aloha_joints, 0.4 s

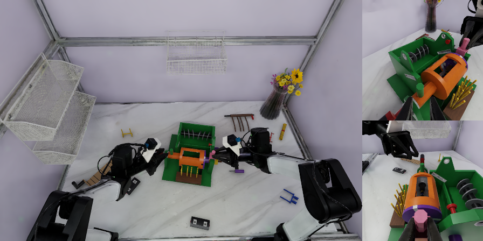R joints 10 93 41 15 -65 -36, 317 -93 138, 17 95 -26, 98 -17 1, 13. L joints -13 79 25 35 38 15, 322 118 148, 57 -78 -26, -81 -59 -3, 23. Camera -116 60 878, 64 -2 -77, -2 -100 0
[-0.235, 1.385, 0.437, 0.605, 0.656, 0.253, 0.24, 0.169, 1.629, 0.716, 0.267, -1.143, -0.622, 0.14]

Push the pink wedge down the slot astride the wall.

[-0.235, 1.385, 0.437, 0.605, 0.656, 0.253, 0.25, 0.158, 1.650, 0.692, 0.321, -1.152, -0.605, 0.00]
